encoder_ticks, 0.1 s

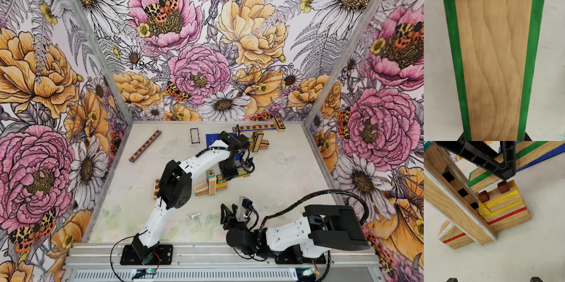R joints 86 89 21 31 61 63, 166 -25 77, 90 33 -29, 16 -87 -48, 54. L joints -47 130 122 -81 2 29, 300 -27 99, 0 -4 -100, -97 -24 1, 31. Camera -124 54 866, 64 -1 -77, -1 -100 1
3032,3061,2292,2399,2743,2767,54,1511,3532,3440,1130,2065,2373,31

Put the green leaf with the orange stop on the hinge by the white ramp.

3037,3071,2288,2412,2773,2769,54,1511,3531,3431,1115,2048,2368,0
